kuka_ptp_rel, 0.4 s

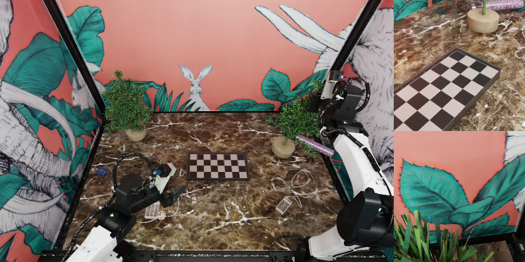R joints -9 87 83 -9 -1 1, 490 -381 355, 95 -15 -27, -16 -99 -2, 15. L joints -29 38 21 0 25 6, 219 118 210, 59 -76 -27, -79 -61 2, 62. Camera -116 55 880, 64 0 -77, 0 -100 0

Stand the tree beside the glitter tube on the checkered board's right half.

R: PTP_REL {A1 -0.17, A2 0.13, A3 0.28, A4 -0.29, A5 -0.52, A6 -0.08}
R: GRIP(4.9)
L: PTP_REL {A1 -0.14, A2 0.25, A3 0.08, A4 0.18, A5 -0.14, A6 -0.04}
L: GRIP(60.3)
